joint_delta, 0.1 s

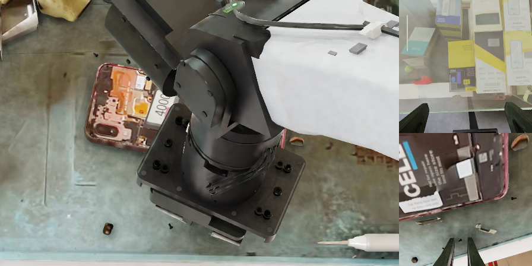R joints 36 109 70 -52 0 64, 268 -116 16, -2 -1 -100, -46 -89 2, 18. L joints 12 76 98 -84 7 11, 275 347 305, 47 -2 -88, -2 -100 1, 92. Camera 2 -4 700, 44 -15 -89, -7 -99 13

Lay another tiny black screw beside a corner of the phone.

R499517502498497499499
